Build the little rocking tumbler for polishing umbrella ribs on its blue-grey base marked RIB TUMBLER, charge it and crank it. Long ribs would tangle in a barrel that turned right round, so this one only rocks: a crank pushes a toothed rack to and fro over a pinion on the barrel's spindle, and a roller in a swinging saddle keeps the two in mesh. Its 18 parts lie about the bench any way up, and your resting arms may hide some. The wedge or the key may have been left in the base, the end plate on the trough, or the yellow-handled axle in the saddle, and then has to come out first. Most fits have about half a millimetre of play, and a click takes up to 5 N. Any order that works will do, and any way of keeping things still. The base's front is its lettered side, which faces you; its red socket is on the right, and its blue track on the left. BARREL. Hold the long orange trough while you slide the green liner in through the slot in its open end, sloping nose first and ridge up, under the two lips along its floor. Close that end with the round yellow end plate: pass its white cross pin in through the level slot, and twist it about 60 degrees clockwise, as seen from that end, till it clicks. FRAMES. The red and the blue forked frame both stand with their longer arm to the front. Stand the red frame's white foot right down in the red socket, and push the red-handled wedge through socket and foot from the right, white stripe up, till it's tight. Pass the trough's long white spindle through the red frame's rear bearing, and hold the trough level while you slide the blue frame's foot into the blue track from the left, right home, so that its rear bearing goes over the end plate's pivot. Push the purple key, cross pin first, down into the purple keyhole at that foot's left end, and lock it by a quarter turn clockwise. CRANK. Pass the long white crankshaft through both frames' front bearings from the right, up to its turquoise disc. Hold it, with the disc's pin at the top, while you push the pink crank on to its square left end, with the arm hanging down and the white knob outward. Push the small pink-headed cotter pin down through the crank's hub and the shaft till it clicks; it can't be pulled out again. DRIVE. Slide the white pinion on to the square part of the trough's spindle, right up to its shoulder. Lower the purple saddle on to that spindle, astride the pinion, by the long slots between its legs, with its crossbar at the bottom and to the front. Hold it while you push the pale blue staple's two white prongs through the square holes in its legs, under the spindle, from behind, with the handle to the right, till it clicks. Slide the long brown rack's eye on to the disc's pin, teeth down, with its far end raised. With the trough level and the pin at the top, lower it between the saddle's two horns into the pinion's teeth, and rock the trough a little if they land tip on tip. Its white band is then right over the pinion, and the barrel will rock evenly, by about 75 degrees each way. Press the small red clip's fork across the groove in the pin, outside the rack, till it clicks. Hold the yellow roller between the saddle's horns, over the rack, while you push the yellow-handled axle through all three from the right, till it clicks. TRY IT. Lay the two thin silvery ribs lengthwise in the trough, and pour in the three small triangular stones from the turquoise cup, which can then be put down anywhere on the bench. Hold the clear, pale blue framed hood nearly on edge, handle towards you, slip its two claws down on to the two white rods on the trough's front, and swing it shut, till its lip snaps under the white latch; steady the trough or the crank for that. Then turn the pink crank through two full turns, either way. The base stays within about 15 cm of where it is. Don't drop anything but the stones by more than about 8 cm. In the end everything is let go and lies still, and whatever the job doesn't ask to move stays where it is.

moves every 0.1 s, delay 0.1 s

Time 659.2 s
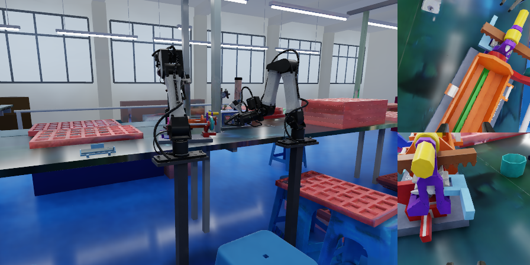C510 R534552600405532499502507600018 L477515591555581520562476425025

R524524529473522484500 L465496482488474509500
R525524529473522484500 L466498481487474509500
R526523529474522485500 L466498479488474509500
R527523529475522486500 L467498478488474509500
